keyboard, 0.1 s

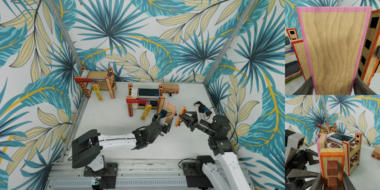R 236 605 346, -77 9 63, 63 17 76, 31. L 159 655 357, 63 17 76, 78 -9 -62, 63. Camera 896, 1 78 62, 100 -2 0

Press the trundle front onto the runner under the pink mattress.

R> a1 f1 w2 x31 L> x41
